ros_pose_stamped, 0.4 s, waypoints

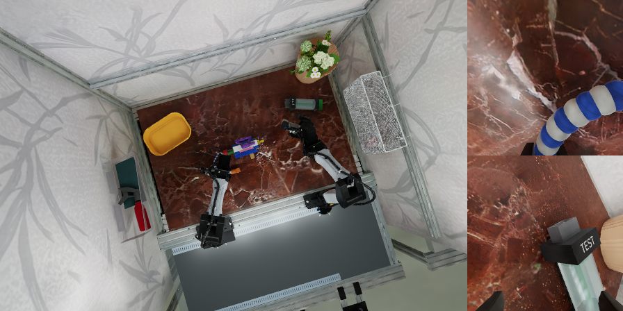R 441 -259 98, 75 1 -66, 56 -55 62, 74. L 272 184 37, 4 2 -100, 90 -44 2, 15. Camera 285 116 1378, 5 -1 -100, -27 -96 0
right_pose: {position: {x: 0.4407, y: -0.2588, z: 0.0976}, orientation: {x: 0.801, y: 0.436, z: 0.364, w: 0.191}}
right_gripper: {position: 0.0744}
left_pose: {position: {x: 0.2722, y: 0.1842, z: 0.0370}, orientation: {x: 0.849, y: 0.527, z: 0.020, w: 0.001}}
left_gripper: {position: 0.0149}

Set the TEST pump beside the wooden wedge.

right_pose: {position: {x: 0.4639, y: -0.2918, z: 0.0827}, orientation: {x: 0.743, y: 0.539, z: 0.336, w: 0.211}}
right_gripper: {position: 0.0748}
left_pose: {position: {x: 0.2723, y: 0.1845, z: 0.0371}, orientation: {x: 0.848, y: 0.530, z: 0.020, w: 0.000}}
left_gripper: {position: 0.0000}
